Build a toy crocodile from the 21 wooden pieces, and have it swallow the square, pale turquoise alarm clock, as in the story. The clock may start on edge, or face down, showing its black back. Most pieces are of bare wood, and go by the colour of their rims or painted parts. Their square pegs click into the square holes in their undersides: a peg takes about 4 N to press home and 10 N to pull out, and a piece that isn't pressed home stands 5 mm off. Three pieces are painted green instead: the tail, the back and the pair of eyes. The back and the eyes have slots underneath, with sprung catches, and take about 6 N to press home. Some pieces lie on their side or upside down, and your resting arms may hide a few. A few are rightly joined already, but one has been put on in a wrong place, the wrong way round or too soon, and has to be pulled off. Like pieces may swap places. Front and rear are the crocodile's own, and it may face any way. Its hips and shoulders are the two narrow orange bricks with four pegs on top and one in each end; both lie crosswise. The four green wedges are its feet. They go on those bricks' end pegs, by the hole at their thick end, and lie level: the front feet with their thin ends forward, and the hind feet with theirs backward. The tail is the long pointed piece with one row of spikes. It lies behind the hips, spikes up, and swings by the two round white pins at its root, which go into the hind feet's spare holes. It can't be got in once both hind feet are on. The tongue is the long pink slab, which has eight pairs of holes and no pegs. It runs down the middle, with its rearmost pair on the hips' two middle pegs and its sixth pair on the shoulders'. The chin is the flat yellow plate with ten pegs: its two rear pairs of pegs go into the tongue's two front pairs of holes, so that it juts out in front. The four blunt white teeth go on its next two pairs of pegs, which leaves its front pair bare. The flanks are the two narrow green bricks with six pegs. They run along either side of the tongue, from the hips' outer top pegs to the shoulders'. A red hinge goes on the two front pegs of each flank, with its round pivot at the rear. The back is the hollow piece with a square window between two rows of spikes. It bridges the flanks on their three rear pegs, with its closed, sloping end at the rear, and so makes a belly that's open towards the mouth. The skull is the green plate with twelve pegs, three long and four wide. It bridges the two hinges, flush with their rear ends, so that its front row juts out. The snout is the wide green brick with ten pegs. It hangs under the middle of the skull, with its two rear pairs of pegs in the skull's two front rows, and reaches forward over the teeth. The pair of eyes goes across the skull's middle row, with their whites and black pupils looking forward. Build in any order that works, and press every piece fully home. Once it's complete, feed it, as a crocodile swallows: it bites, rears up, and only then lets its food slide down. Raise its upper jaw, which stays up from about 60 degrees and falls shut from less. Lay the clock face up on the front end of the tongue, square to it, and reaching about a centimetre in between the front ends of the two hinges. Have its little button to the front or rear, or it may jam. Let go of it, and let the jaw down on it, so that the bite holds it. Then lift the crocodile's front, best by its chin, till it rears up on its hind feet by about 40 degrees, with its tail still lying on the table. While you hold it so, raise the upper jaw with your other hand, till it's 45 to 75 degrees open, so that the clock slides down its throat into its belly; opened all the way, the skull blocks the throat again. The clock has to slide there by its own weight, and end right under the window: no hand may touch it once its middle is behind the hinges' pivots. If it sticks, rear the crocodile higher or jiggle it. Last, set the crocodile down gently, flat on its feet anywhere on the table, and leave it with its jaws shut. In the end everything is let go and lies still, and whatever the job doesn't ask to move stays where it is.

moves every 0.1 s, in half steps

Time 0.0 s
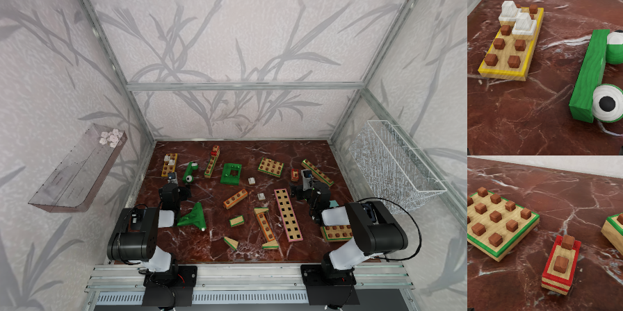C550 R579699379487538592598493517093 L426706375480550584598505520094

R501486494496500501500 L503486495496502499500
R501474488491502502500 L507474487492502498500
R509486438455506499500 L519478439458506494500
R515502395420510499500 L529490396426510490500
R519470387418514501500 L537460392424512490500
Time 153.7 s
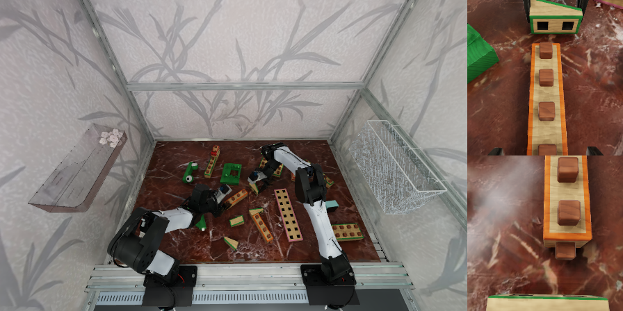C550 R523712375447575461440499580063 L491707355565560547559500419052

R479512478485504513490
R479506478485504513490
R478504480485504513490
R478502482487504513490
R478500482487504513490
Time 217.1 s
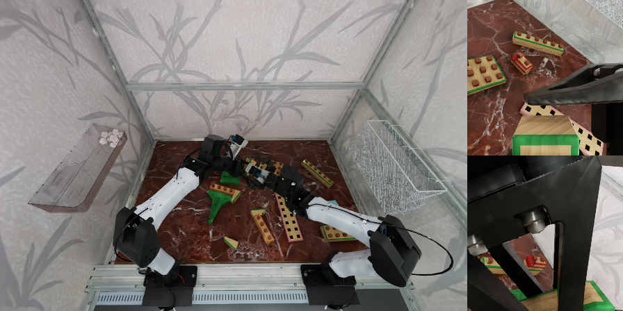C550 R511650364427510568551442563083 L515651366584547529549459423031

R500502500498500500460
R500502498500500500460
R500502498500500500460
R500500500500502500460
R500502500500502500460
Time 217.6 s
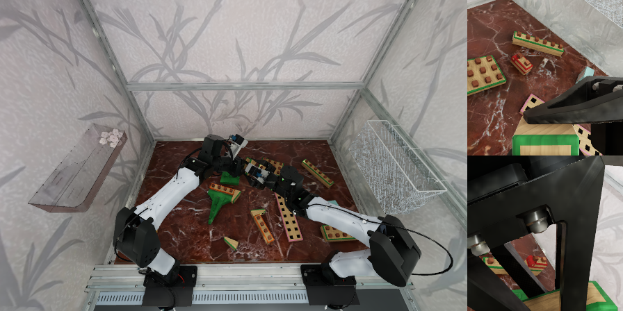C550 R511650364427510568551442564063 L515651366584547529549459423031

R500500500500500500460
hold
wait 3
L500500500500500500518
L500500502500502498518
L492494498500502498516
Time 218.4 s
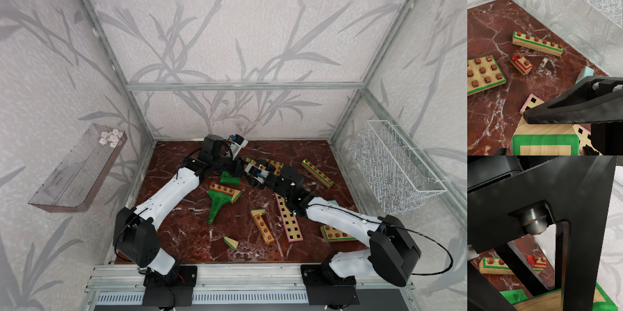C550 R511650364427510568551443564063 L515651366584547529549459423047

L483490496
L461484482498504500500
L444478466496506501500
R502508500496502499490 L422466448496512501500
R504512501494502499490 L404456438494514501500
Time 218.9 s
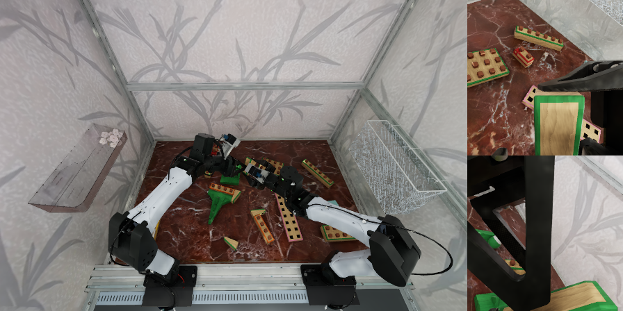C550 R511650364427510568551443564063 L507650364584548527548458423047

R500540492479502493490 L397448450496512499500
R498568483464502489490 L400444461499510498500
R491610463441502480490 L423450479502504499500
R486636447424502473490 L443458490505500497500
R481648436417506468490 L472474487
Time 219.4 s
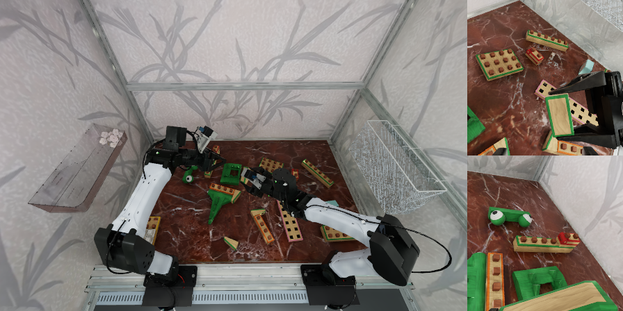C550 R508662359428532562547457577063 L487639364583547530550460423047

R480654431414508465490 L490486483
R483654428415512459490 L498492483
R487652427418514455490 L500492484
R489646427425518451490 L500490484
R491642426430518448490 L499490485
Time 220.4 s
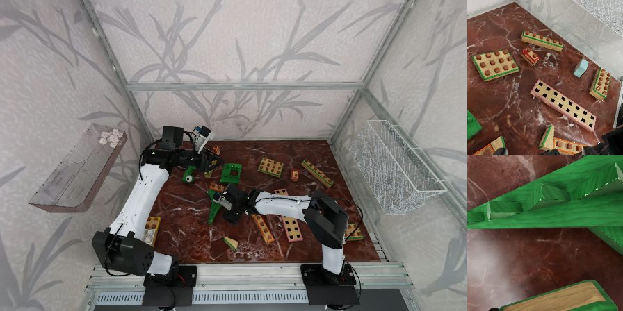C550 R490709341462590521549501587063 L487637362585545528548459422047

R508542485491500486490
R515522489497500489490
R514512493496498491490
R514512493498498491490
R514512493496498491490
R514512493496498491490
R514512493496498491490
R512512493498498491490
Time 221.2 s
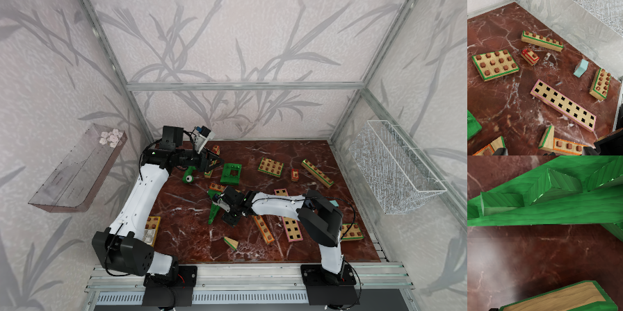C550 R490712340465592519549501587063 L487637362585545528548459422047

R510508494498498493490
R507504496
R503502497
hold
hold
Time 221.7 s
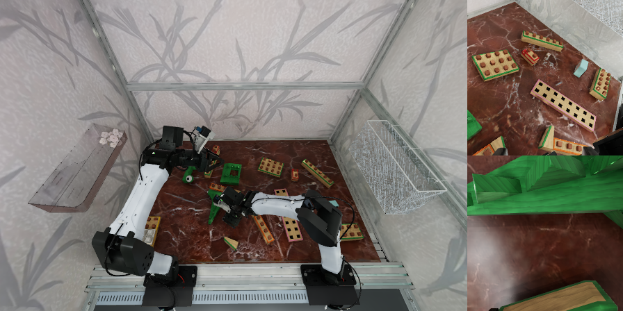C550 R491713339467593518549501587063 L487637362585545528548459422047

hold
hold
R497502503503502503490
R495504505505504503490
R497510505505504503490
R500518502
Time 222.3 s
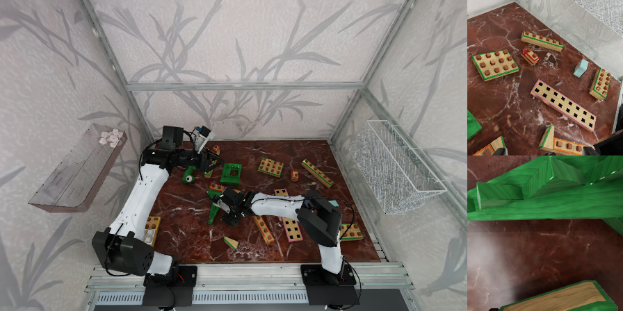C550 R490713340467592519549499587063 L487637362585545528548459422047

R504520499500504500490
R510522494
R510516494
R507510496
R507510498
R507510498
R507510498
R507510498
R507510498
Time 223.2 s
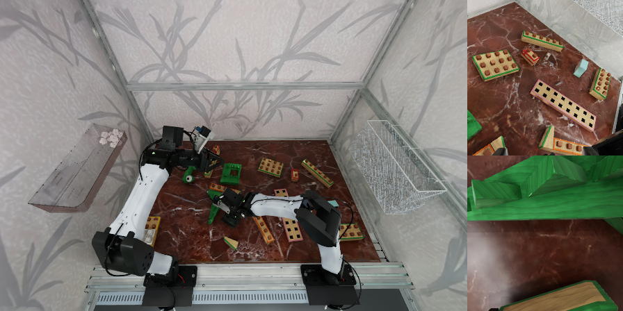C550 R490714340467592520549499587063 L487637362585545528548459422047

R507508498
R504504499
hold
hold
hold
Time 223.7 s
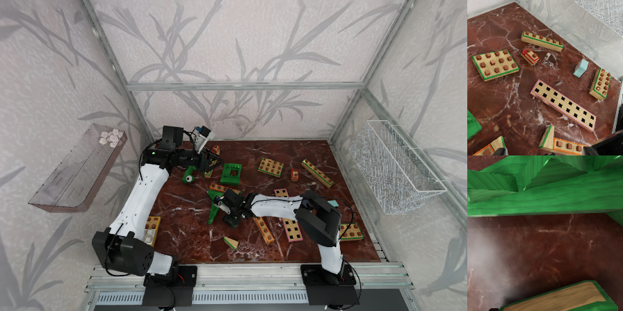C550 R491715339467592520550499586063 L487637362585545528548459422047

hold
hold
R500498500500500500522
R500500500500500500522
R500500500500500500520
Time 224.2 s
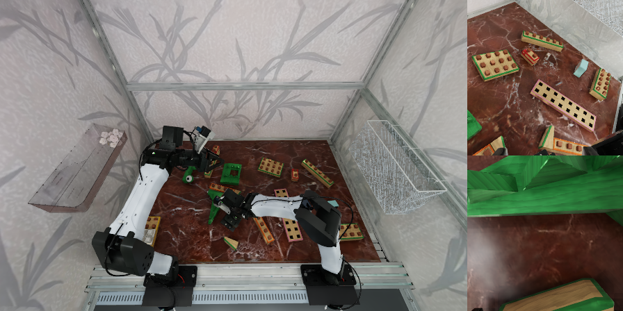C550 R491716339467592520550499586083 L487637362585545528548459422047

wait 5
R502488499
R505476497
R525450490497504495500
R547424485494508490500
R573390487494516490500
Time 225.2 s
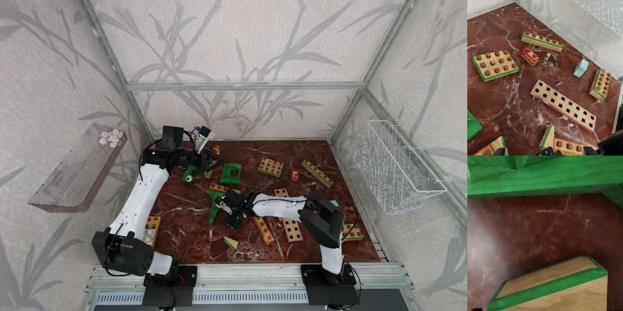C550 R495712337471594518552499586083 L487637362585545528548459422047

R591370491496524491500
R603360498496530493500
R610360504498534493500
R611368508499536496500 L500502500501500502500
R611376508499536498500 L498504500503502505500
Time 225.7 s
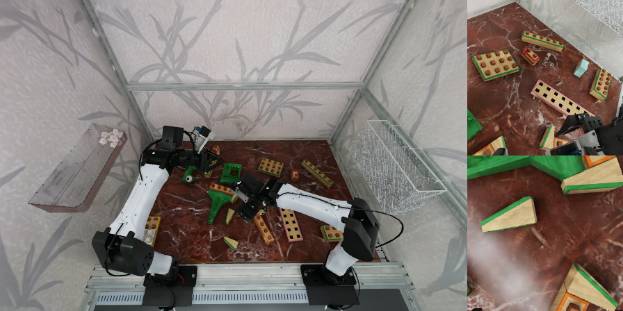C550 R512687339475594524567499574083 L486638362584546528548460422047

R618400512500538500500 L498524491511510513500
R626420516501542502500 L498542483520520521500
R641450514502544500500 L497582468526536535509
R652476510500546500500 L498612458532548547509
R660496504497544497500 L500638449534560554512
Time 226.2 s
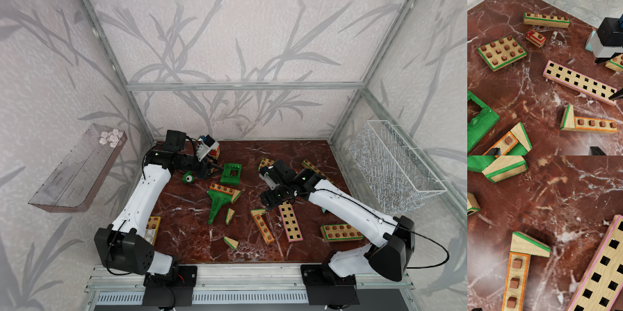C550 R538674345480592533586500552083 L485649360580555523541479411057

R660500504497544497500 L503648443534570556507
R653498504497542497500 L504648439533580551511
R651496506496538499500 L504646441532586547508
R647496507498536500500 L502646441529592542511
R645498504498536500500 L502644439526596537507
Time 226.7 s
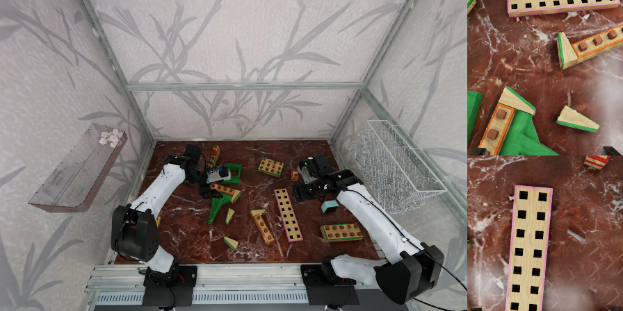C550 R572674349494592538599499517083 L486678351566576500497502400074

R635498502498534501500 L504638441520594529510
R629498502498534501500 L505634444513590524507
R597498499497526503500 L510614451504568517507
R568498498497518503500 L513596456497550512500
R527498498497506503500 L511560462494528507500
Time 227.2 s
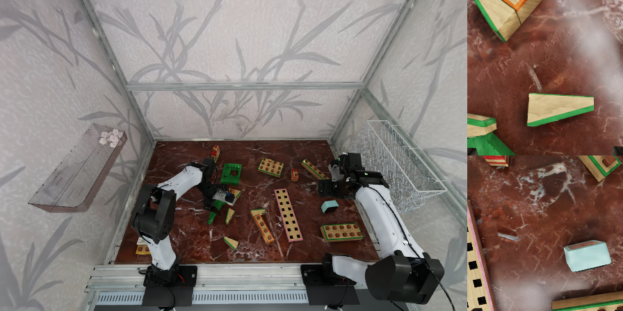C550 R597674350505593537599498489083 L488702344550584478454504411085

R504498499 L508536467491514504500
R494494501499494504500 L504514474489506502500
R494492501501494504500 L503506478489504502500
R494492501501494504500 L503504478489504502500
R494492499501494504500 L503502478489504502500
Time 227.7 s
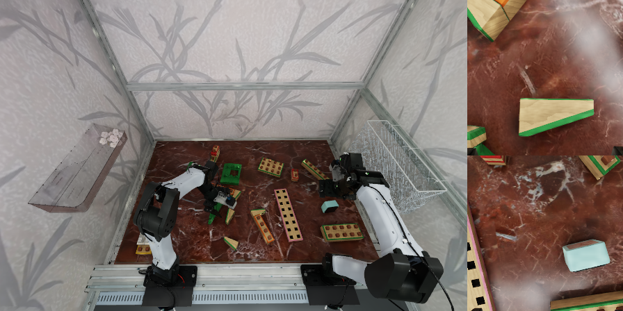C550 R597674350505593537599499490083 L488705343549584477452504412085

R496492499 L503500478489502502500
R496492499 L503500478489502502500
R498494501 L501500480491502502500
L500500482492502500500
L499498487494500501500
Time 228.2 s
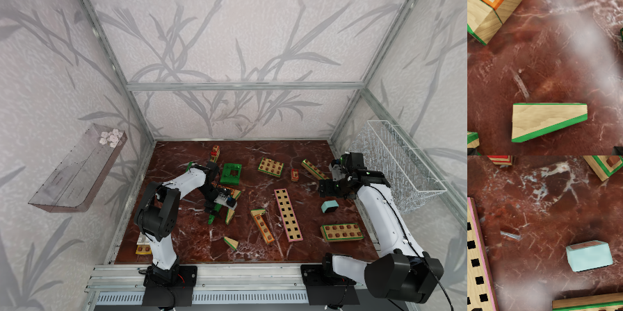C550 R597674350502593537600501492083 L489705341548584474451501413085

L500500492
L501498494
hold
hold
hold
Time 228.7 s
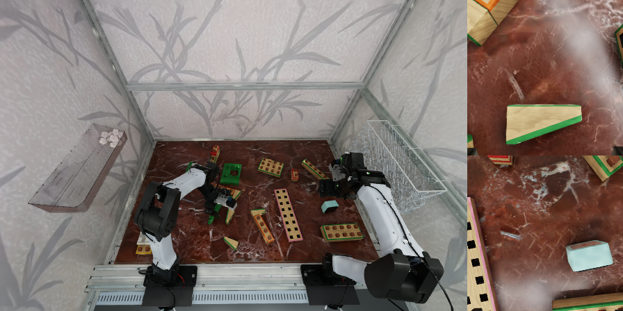C550 R597674350502593537600501492083 L488705340547584473451500413085

hold
L507510506503500497500
L513520513507500496500
L518536512507500496500
L519546513509500496500
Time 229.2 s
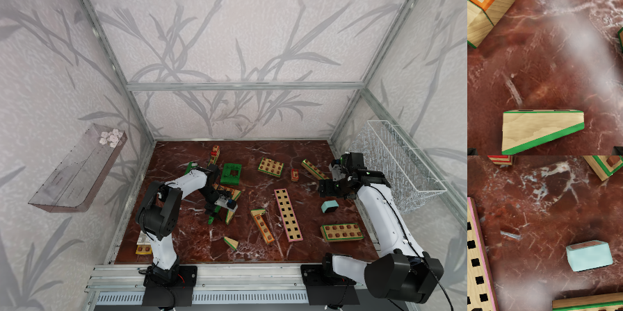C550 R597674350502593537600501492083 L490709340548583472450500413085

L518546509507498498500
L517542508504498499500
L513530507
L507524504502498500500
L505512505
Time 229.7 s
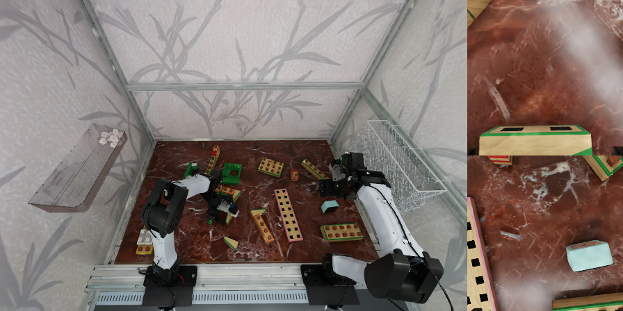C550 R597674350502593537600501492083 L491716338547583471449499414085

L504506509
L503504511
L503502511
L503502511
L502502509
L502502509
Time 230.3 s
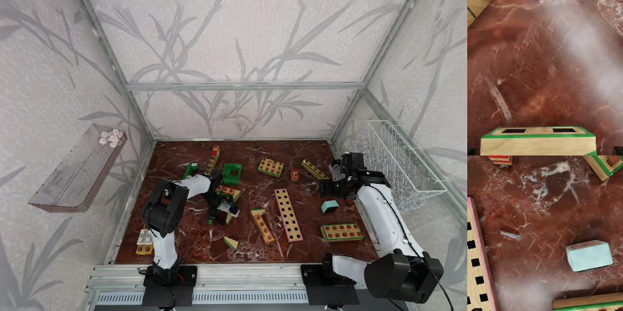C550 R597674350502593537600501492083 L491716338548583472450499414085

L502502507
L501502504
hold
hold
hold
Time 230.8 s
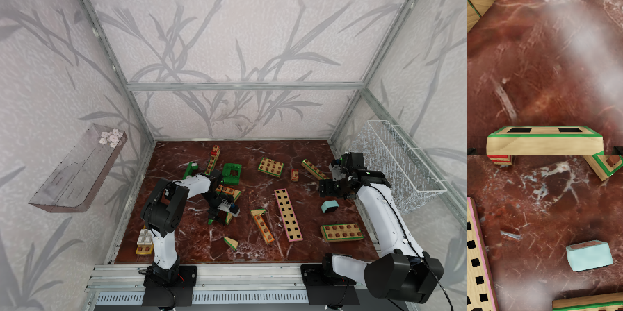C550 R597674350502593537600501492083 L492716339548583473450500413085

L498500500500500500460
L498500500500500500460
L498500500500500500460
L498500500500500500460
L498500500500500500460
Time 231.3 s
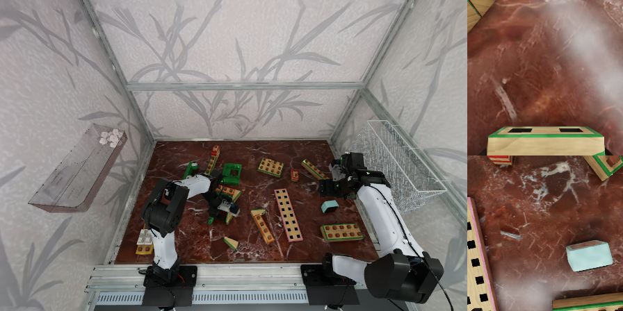C550 R597674350502593537600501492083 L492716339548583473450500413063

L498500500500500500460
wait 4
R481500512506492501500 L500490500
R463500524512484503500 L500480500
R422508535519468505500 L494450492495502503490
R384520538523452508500 L487422485491502504490
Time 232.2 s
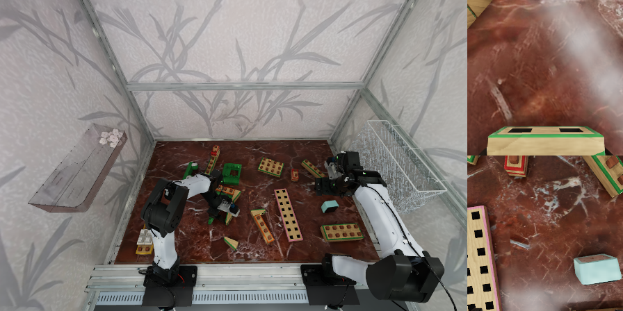C550 R590673354499590543600501501083 L491715338547583470450497413063

R354534533522440510500 L477388492491504504490
R344536532524434512500 L467368498493506502490
R340536533526432512500 L447382530498500500490
R336536532525430514500 L431408553500496498490
R334542530523428514500 L411444577500490500490
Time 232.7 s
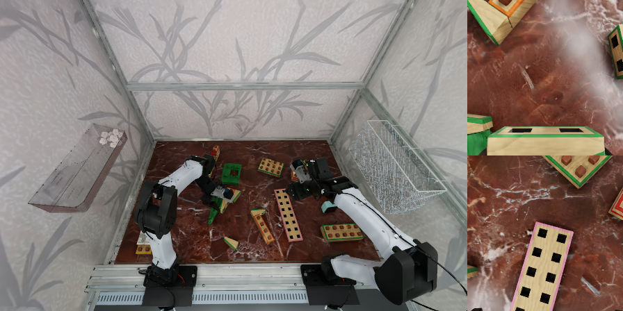C550 R560679358474583549591504542083 L485695346549583473453499412063

R333544525521428513500 L404472592498488501490
R334544522523426514500 L397494601495486503490
R333544517523426514500 L396500606497484503490
R337546512523424516500 L405518604504486501490
R338546508521424515500 L415536603508488502490
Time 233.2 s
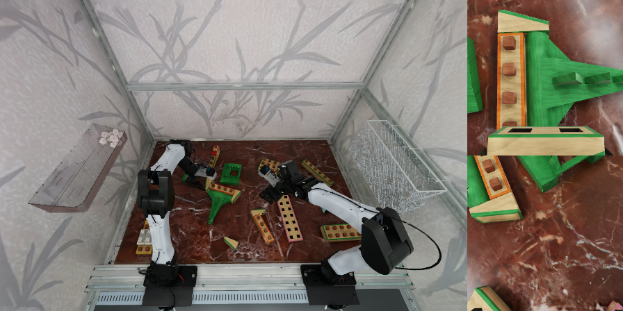C550 R530690361449577539563502578083 L465696371553583482467501406063

R343542509520428517500 L439566574506494501490
R344534514520432517500 L460586556505498503490
R369532514517448516500 L481578528
R395538509511460513500 L494566517503502503490
R436538499504476507500 L497548503
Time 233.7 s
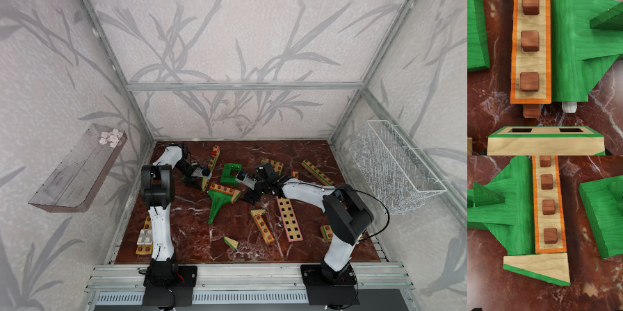C550 R507700364435572525536499593083 L459710379554583484470501405063

R463536493499486504500 L498540500500502502490
R478522489497490503500 L499530496
R482512489497492503500 L498522493496502501490
R484510488497492503500 L497516495
R484510488497492503500 L497510495
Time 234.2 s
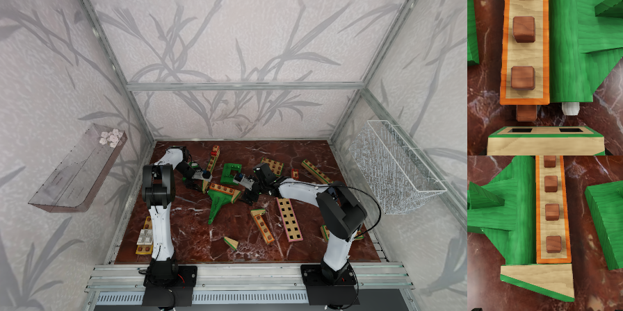C550 R505702365435572524534499594083 L459715378554582483470500405063

R485510486497492503500 L499508498
R487512487497492503500 L499504498
R489510487498494501500 L499504498
R492506490 L499504498
R497504495 L499504498
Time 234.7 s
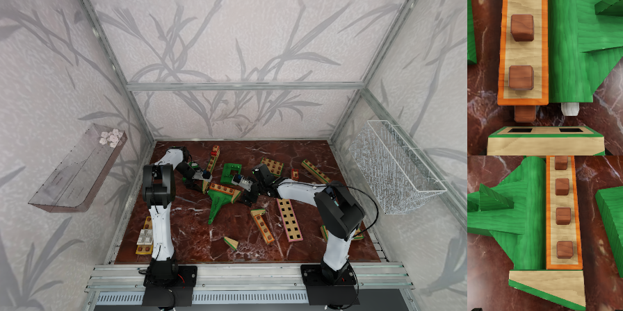C550 R503703363433571522531500595083 L459715378554582482469500405063

R500504498
R502504499
R502504499
R504504501
R502504499
R502504499
R502502499
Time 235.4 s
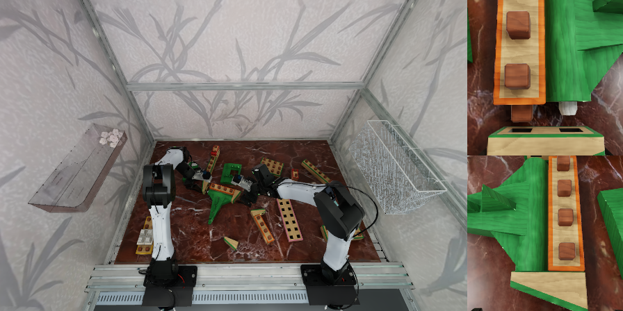C550 R503703363433571521531500595083 L459715378553583482469499405063

R504504499
R502502499
R502502499
R497508505502500500500
R489514510505500503500
R483530512
R479540509
R480544505
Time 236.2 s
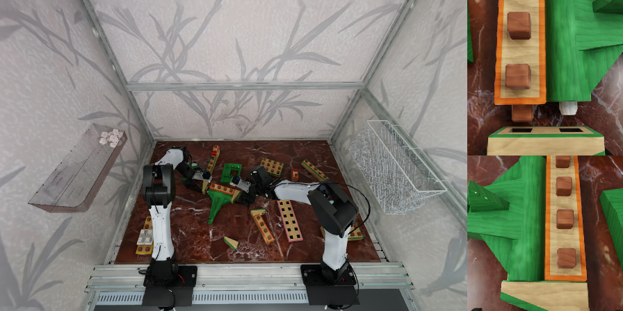C550 R500708364432570522530500595083 L459715378553583482469499405063

R485542504500500500500
R491532504498502500500
R495526503
R495512503
R495504503
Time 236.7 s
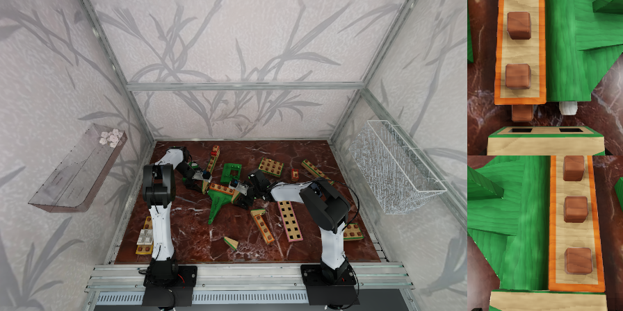C550 R499714365432570521529500596083 L459715378553583482469499405063

hold
hold
R500504498
R500504498
R502506499
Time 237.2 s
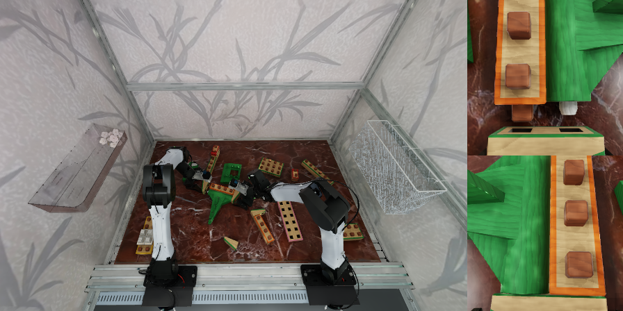C550 R499713364431570521529500596083 L459715378553583482469499405063

R502504500
R501504502
hold
hold
hold
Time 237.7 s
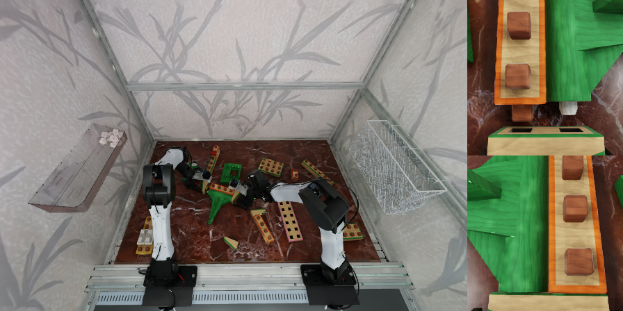C550 R499714365432570521531501595083 L459715378553583482469499405063

hold
R500498500500498498460
R500498500500498498460
R500498500500498498460
R500498500500498498460
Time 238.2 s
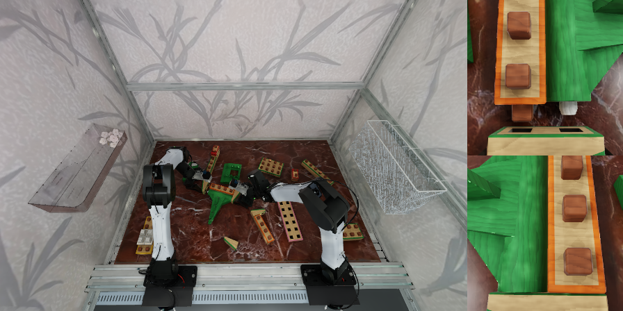C550 R499714365432570521531501595063 L459715378553583482469499405063

R500498500500500500460
R500498500500500500460
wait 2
R506510493495500495490
R513522489492500492490
R513522489492500492490
